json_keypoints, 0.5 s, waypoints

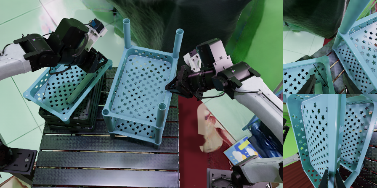R 223 -138 211, 11 71 -69, -9 -69 -72, 11. L 307 96 221, 51 -43 -74, -59 -81 7, 48. Camera -220 -93 988, 47 5 -88, 11 -99 0
{"right": {"points": [209.7, -224.0, 293.8, 224.4, -127.7, 222.0, 221.5, -149.1, 199.5]}, "left": {"points": [245.3, 147.6, 309.8, 287.1, 68.1, 223.3, 327.0, 123.3, 218.8]}}

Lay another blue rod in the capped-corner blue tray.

{"right": {"points": [205.7, -228.5, 276.6, 215.4, -143.5, 191.8, 212.2, -158.5, 178.9]}, "left": {"points": [258.8, 125.2, 318.3, 313.9, 18.9, 280.3, 365.6, 72.5, 278.2]}}
